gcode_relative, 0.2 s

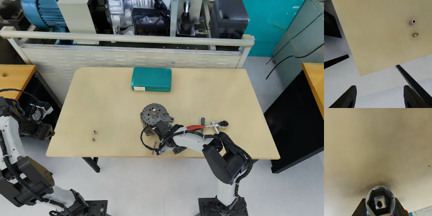R 302 -135 24, 34 -28 -90, 88 43 20, 32. L 290 460 195, 31 -12 -94, -35 -94 0, 60. Camera -99 -23 948, 56 -2 -83, -2 -100 1

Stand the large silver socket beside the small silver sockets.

T1 G91 G1 X-0.5 Y0.5 Z11.6 A0.2 B0.3 C0.0 S0.0
T2 G91 G1 X0.0 Y0.0 Z0.0 A0.0 B0.0 C0.0 S59.9
